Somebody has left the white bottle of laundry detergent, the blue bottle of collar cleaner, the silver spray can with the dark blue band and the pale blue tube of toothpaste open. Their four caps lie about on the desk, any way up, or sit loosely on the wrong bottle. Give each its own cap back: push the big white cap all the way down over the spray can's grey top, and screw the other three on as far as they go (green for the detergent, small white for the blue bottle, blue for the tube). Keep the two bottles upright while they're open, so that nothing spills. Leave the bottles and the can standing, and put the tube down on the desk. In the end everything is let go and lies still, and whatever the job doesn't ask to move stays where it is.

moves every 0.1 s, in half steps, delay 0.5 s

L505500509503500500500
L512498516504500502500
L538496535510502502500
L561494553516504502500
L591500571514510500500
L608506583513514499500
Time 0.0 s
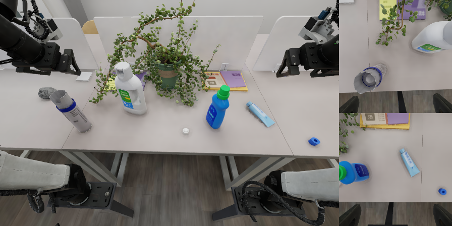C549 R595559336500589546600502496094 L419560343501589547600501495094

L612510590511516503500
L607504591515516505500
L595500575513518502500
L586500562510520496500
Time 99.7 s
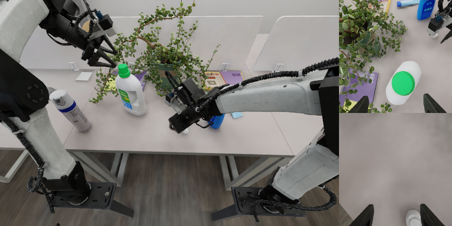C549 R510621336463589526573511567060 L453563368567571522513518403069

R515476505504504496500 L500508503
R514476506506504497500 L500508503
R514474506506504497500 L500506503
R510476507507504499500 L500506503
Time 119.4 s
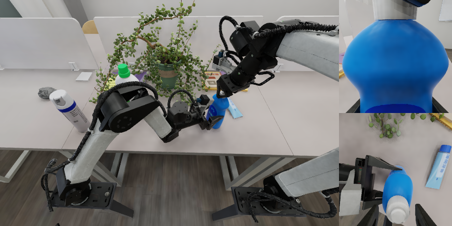C549 R553589348482595527588503548047 L555611349594496535535501406072

R500498506500502500495
R500498506500502500494
R500498506500502500494
R500500506500502500494
R500500506500502500494
R500498506500502500494
R500500506500500500494
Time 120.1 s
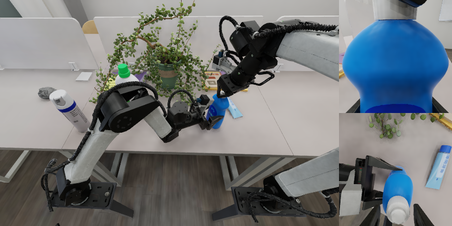C549 R553589348482594527588503548042 L555611349594496535535501406072

R500498506500500500494
R501500504500500500494
R499500501500500500494
R499500501500500500495
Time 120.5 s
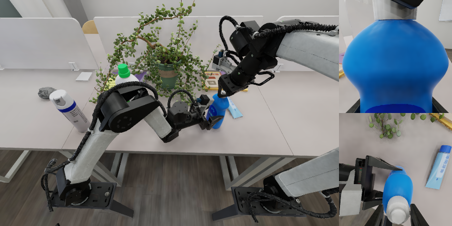C549 R553589348482594527588503548033 L555611349594496535535501406072

R499500501500500500495
R500504500499500499507
R500508497496500498500
R503510497496508498500
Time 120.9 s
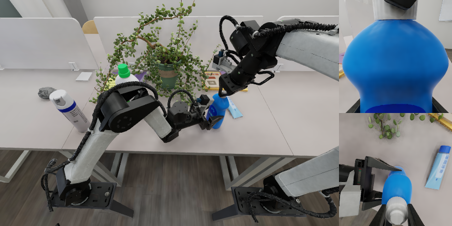C549 R553588348482594528588503548027 L555611349594496535535501406072

R504512499496516498500
R508512500496540498500
R513512499496562498500
R518514499497590497500
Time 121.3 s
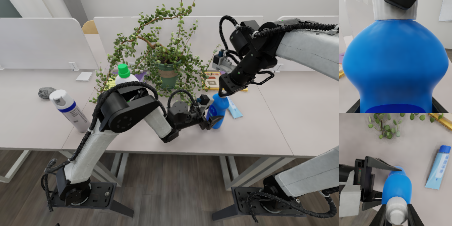C549 R553588348482595527588503548027 L555611349594496535535501406072

R524514497496610496500
R527512491496628496500
R530512485496638496500
R532510478495642494500
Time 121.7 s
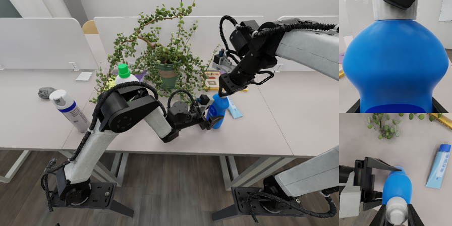C549 R553588348483595528590504543027 L555611349594496535535501406072

R531508471496642493500
R528504468496640493500
R525502465497634491500
R519500468497618491500
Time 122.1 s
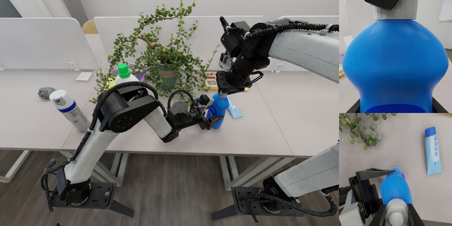C549 R553589349496595532600503501028 L555611349594496535535501406072

R514500471499606490500
R508500482502580493500
R502502493506556495500
R502504496506534495520
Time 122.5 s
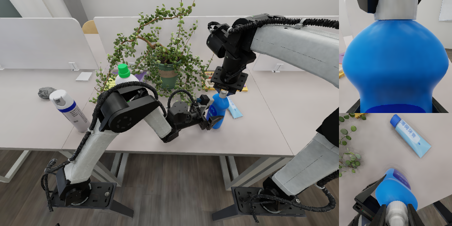C549 R554589349515595526582502443028 L555611349594496535535501406072

R502504496504522493520
R502502493502512493512
R505502487497506491500
R506500486497502491500
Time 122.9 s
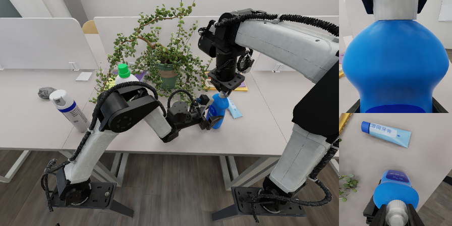C549 R554589348525596515550500413027 L555611349594496535535501406072

R508502485496500490500
R509492486500500492500
R510480488503500494500
R512482489
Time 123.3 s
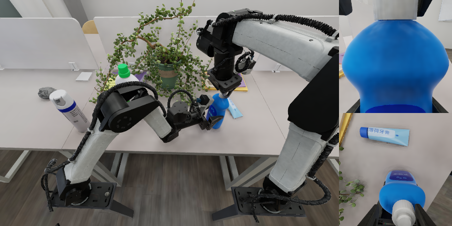C549 R553589350525596516540505408047 L555611349594496535535502406072

R512482489
R512482489
R512482489
R512482489
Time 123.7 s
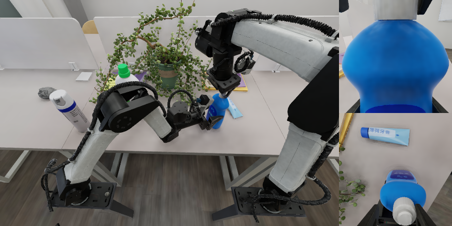C549 R553589350526595517539506408047 L555611349594496535535502406072

R512482489
R512484489
R509486489
R506488492
R503490494
R502496496
hold
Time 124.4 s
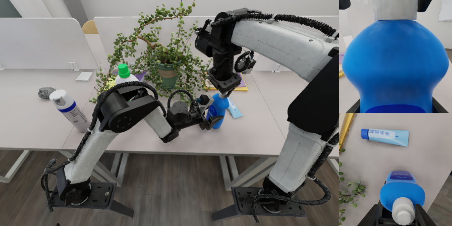C549 R553588350527595517539505408047 L555611349594496535535502406072

hold
hold
hold
hold
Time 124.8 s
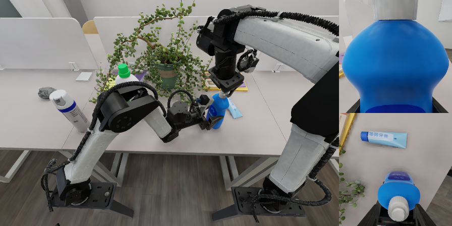C549 R554586348527595518539506408047 L555611349594496535535502406072

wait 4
L500500500500500500522
L500500500500500500522
L500500500500500500520
L499494501
L497492506
L497492506
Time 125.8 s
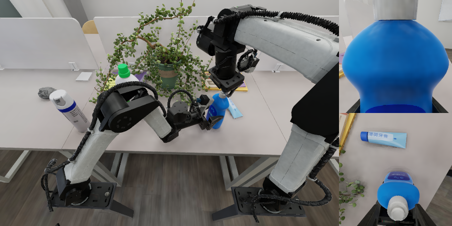C549 R554586348527595517539506408047 L555611349594496535535502406073

L497492506
R499496501503500503500 L491488503504498496500
R497490500506500503500 L484486501504500496500
R493472498512500507500 L462478489506500495500
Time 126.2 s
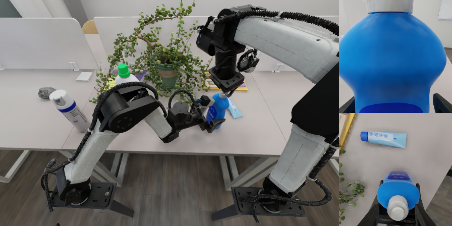C549 R554586348527595517539506408047 L556612348594498534534501406093

R489458500518500510500 L441468478507500493500
R484442501524500516540 L424452472509502489500
R481432504529502519540 L419438472510504488500
R480436508528502521527 L429438476512504486500
R480436511528504521508 L434444477512504489500
R480440513526504519500 L441452475510506490500
R480448513523504519500 L447460476507506493500
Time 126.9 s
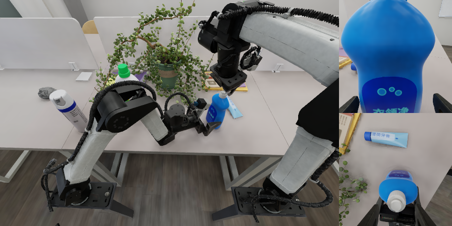C549 R554582347525594522540511409057 L550614345594501535535500406094

R480454513521502516500 L454462480507506493500
R484464515517502515500 L469466488507504493500
R484466515515502513500 L472472491507502493500
R485468514515502513500 L473476492506500495500
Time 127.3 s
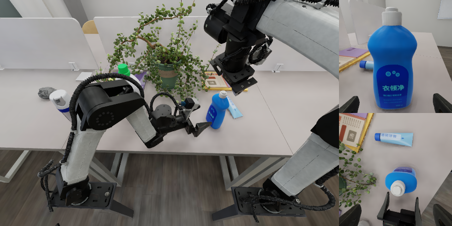C549 R553573345519593532539523411093 L539609342594499534534501406094

R485466514515502513500 L472478493506500495500
R487464512517502512500 L473474495506500495500
R485464514517502512500 L473474498506498495500
R485464514517502512500 L475476496506498495500
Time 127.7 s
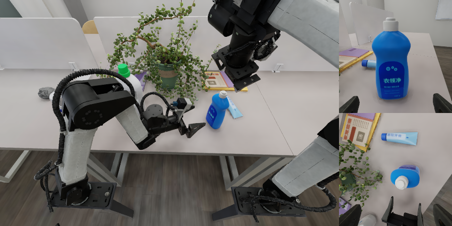C549 R552569345516592537538529412093 L533607339594499533533501406094

R488466514515504510500 L475476496504498496500
R490470515515504510500 L480478499504500493500
R491474514512504510500 L484478501504500493500
R492478515511502509500 L490482501506500495500
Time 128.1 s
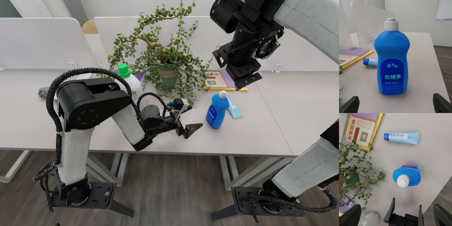C549 R552567344514591540538532413093 L530606338594499534534501406094

R491480517510502507500 L490486498504500496500
R491482517510502507500 L492486497504500496500
R491482517510502507500 L492486497
R491486514508502506500 L494484500504500496500
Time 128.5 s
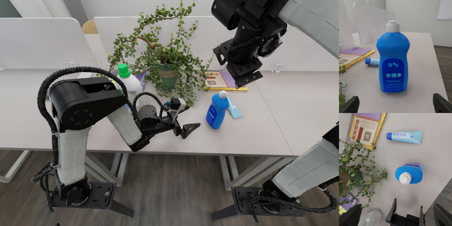C549 R551565344512590542537535414093 L527605338594499535535501406094

R493492512507502504500 L496486501
R495496510 L497490500
R497500506
hold
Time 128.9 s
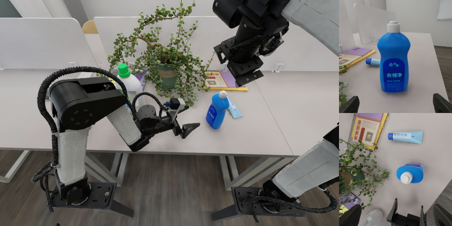C549 R551563344511589543537537415093 L527605338594499535535501406094

hold
hold
hold
hold
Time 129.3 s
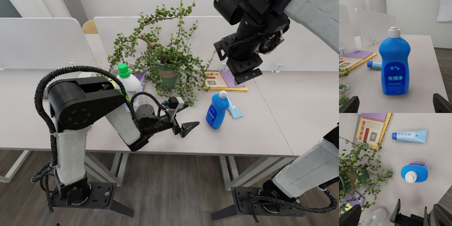C549 R550562346510588546535540415093 L526603338594496535535502406094

hold
hold
hold
hold
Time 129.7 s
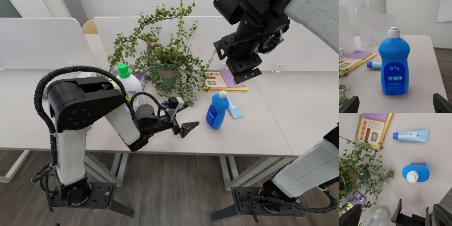C549 R550562346509588547535541416093 L526603338594496535535502406094

hold
hold
hold
hold
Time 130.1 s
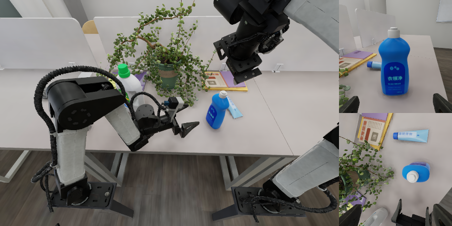C549 R550562346509588547535541416093 L526603338594496535535502406094

hold
hold
hold
hold
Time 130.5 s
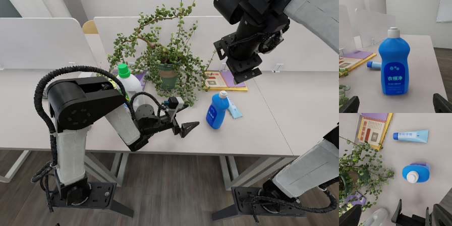C549 R550562346510588547535541416093 L526603338594496535535502406094

done
